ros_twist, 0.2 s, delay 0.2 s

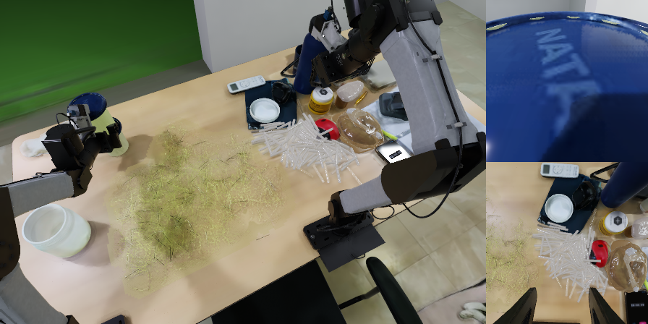R 272 -391 306, 48 2 -88, 1 -100 -1, 53. L 530 179 124, 90 -29 -33, -31 -95 1, 92. Camera -107 -8 742, 48 -21 -85, -42 -91 -1

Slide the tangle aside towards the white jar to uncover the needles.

right_twist: {linear: {x: 0.055, y: 0.027, z: -0.068}, angular: {x: 0.00, y: 0.02, z: 0.02}}
right_gripper: {position: 0.036}
left_twist: {linear: {x: -0.138, y: 0.037, z: 0.016}, angular: {x: 0.15, y: 0.10, z: -0.12}}
left_gripper: {position: 0.088}
